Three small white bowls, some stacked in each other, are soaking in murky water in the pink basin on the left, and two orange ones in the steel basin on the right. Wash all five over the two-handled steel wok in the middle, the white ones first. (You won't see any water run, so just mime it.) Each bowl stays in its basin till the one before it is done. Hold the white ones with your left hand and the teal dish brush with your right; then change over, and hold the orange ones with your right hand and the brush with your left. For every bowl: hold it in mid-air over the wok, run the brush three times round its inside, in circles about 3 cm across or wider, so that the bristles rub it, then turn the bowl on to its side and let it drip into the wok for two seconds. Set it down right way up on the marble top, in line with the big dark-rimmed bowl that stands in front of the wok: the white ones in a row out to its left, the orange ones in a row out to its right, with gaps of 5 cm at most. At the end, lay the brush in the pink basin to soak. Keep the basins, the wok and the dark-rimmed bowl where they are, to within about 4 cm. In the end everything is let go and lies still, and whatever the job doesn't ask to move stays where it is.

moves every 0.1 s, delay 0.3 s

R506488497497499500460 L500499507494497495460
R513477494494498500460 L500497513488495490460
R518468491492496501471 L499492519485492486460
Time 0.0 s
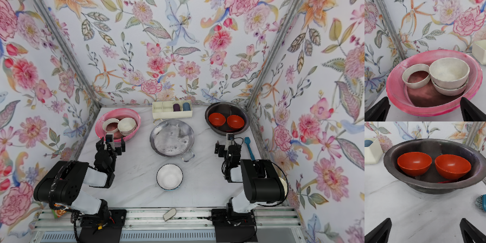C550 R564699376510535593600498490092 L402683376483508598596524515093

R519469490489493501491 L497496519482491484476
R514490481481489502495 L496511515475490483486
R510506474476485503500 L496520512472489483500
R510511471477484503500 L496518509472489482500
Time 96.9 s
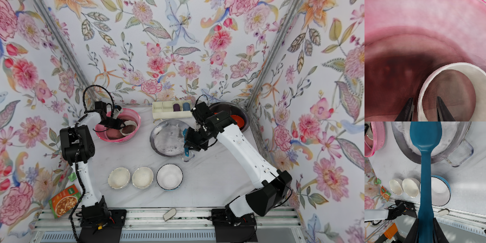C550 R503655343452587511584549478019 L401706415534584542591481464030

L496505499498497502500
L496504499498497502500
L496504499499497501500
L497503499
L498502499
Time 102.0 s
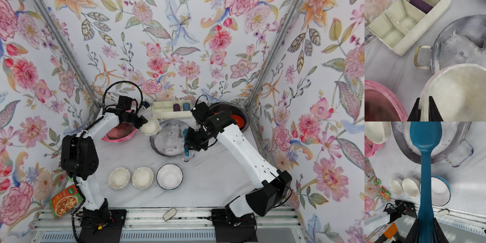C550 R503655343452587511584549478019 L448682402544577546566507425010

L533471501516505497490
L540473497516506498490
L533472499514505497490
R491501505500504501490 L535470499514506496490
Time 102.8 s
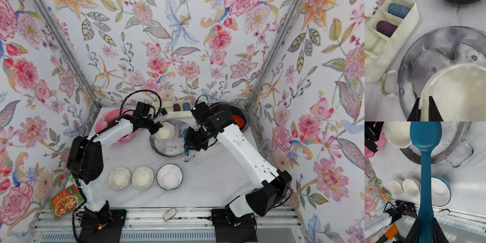C550 R503655343452587512584549477019 L470683396550573546553516417010

R467499520501513504490 L508477510510500496490
R472497516502510504490 L502478513510499496490
R468500516501508504490 L502478512509499496490
R468499515501507504490 L502479511509499496490
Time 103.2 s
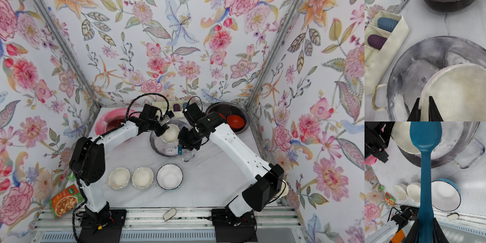C550 R495658346453587513581549469019 L479682392553572546547520414010

R471498513502505503490 L501480510508499496490
R479503513502503503490 L501483507506500497490
R488507515503501502490 L500486504504500498490
R492510517503500501490 L500489501503500498490
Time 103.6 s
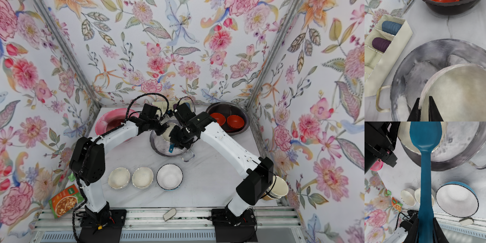C550 R486660349452586515578550464019 L479680394553570548548522415010

R493513515 L500490500
R495515513 L500492500
R498511510 L500498499
R499509509501500500490 L500503499
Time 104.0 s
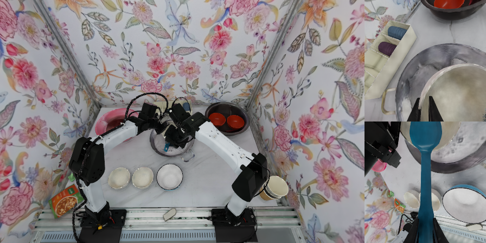C550 R481662352450585516577552464019 L479678395554567551549525416010

R499509509 L500505499
R498511509 L500505499
R498513508500500499490 L500505499
R498513508 L500504499
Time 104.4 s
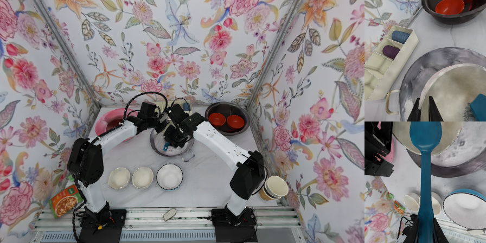C550 R481665354450585517577552464019 L479675396555565553549526417010

R499510506 L500503499
R500507505 L500503499
R500505504 L500503499
R500504503 L501503499
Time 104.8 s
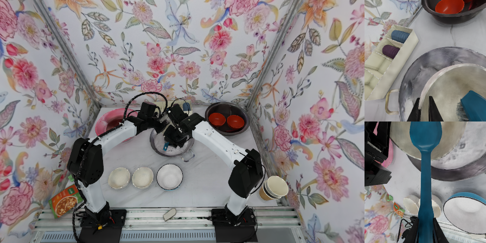C550 R480668356451586516577551463019 L479676395555565553549526417010

R500504503 L501503499
R500504503 L501502500
R500504502 L501502499
R500503501 L501502500
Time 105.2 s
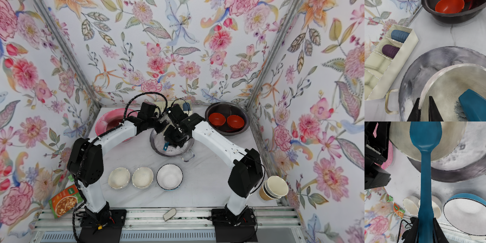C550 R480668356451585517577552463019 L479676395555565553549526417010

hold
L501502500
hold
L500502500
